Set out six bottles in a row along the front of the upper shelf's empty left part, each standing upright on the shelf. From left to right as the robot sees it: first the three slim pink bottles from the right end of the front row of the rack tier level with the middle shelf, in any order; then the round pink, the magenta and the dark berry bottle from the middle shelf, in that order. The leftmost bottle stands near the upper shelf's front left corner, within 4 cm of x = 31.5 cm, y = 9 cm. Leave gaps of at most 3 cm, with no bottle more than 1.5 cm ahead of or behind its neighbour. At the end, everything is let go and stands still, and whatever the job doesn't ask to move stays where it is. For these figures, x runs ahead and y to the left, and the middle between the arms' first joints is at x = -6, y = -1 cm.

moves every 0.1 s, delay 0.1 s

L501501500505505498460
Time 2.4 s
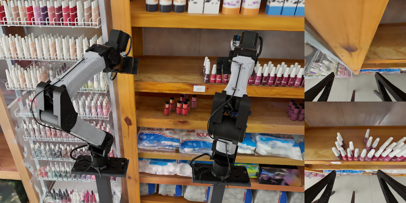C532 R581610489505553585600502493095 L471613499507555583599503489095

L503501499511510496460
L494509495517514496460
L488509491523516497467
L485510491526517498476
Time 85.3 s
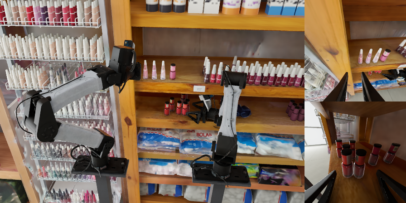C532 R549681523411505546546497589093 L482611497518526595598500481032

R510500489497502501500
R507500491497502501500
R504499493497501501500
R502499494497500501500
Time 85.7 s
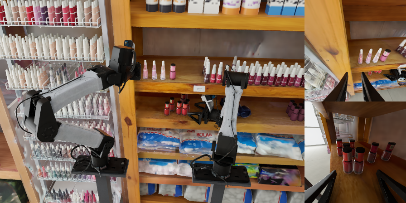C532 R551681522412505548548497588093 L482611497518526595598500481032

R502499494497500501500
R502499494497500501500
R502499494497500501500
R501499495497500501500
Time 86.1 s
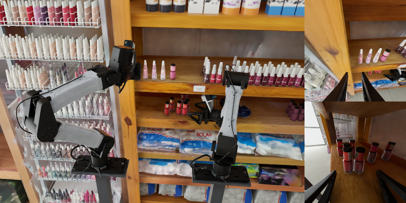C532 R551681521413506548548498587093 L482611497518526595598500481032

R500499497
R500499498
hold
hold
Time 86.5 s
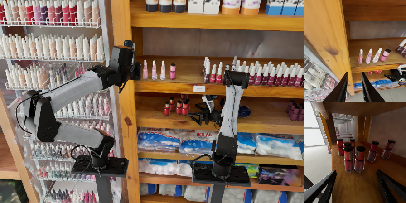C532 R551681520413506549549499587093 L482611497518526595598500481032

R500499499500499500490
R499499500500500500490
R499499500500500500481
R499499500500500500481
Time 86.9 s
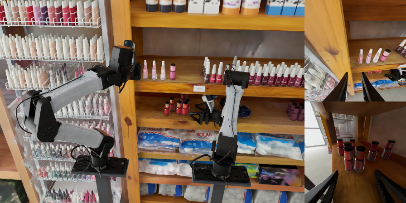C532 R552681520413506549549500587081 L482611497518526595598500481032

R500499500500500500481
R500499500500500500481
R500499500500500500481
R500499500501500500488
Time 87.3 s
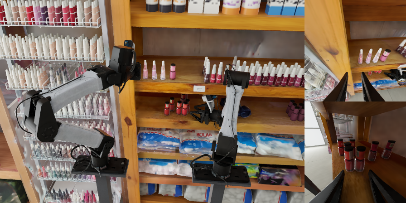C532 R552681520413506548548500588053 L482611497518526595598500481032

R500499502501500500495
R501500503
R501500503
R502500503
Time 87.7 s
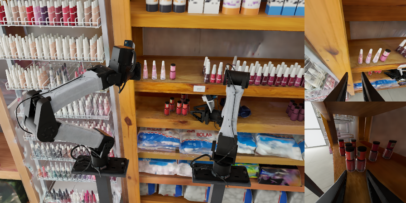C532 R551681520412506548548501588045 L482611497518526595598500481032

R501500503
R501500502
R501500502
hold
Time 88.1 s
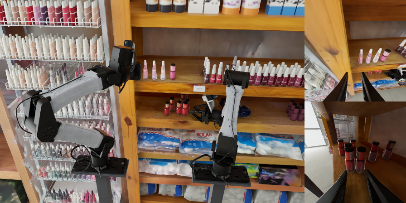C532 R551680520412506548548500588045 L482611497518526595598500481032

hold
R500502500
R499503500
R499503500
R500502499
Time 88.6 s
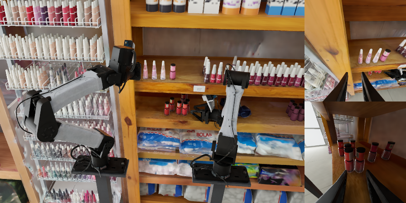C532 R552680520413506548548499588045 L482611497518526595598500481032

hold
hold
R504502502499501500490
R509503505498502501490
R513504511497503501493
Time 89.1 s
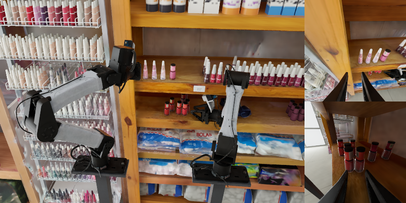C532 R552680521413506548548499587038 L482611497518526595598500481032

R515504515497503501500
R514503523496504501500
R512501529497504501500
R506499533498507501500
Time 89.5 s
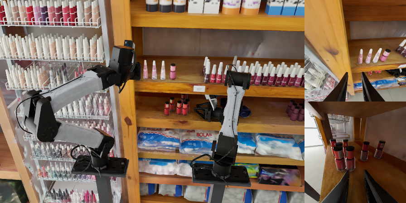C532 R557680527414505551551498586034 L482611497518526595598500481032

R502498533498509501500
R498499523497508502500
R490498520498506501500
R488498518499505501500
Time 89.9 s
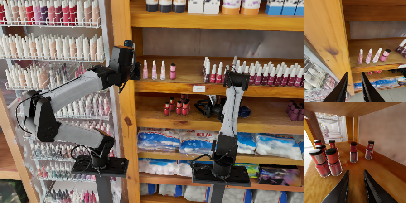C532 R558680536418506558558499582034 L482611497518526595598500481032

R487499517500505501500
R489499514500504501500
R490500510
R491498508501501500500
